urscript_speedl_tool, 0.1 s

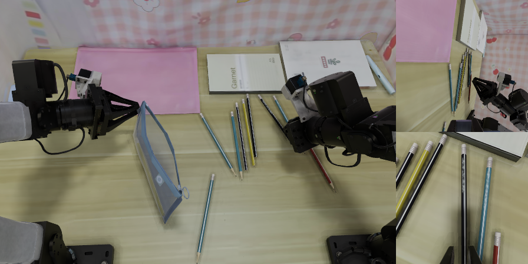R 224 558 333, -23 83 51, 91 -1 42, 16. L -133 496 344, 85 38 38, 34 -93 17, 16. Camera 596, 1 87 50, 100 -1 0

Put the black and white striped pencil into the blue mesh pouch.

speedl(in_tool([0.000, 0.000, 0.000, 0.00, 0.00, 0.00]), a=5) # right
rq_move(212) # right
speedl(in_tool([0.000, 0.000, 0.000, 0.00, 0.00, 0.00]), a=5) # left
rq_move(255) # left
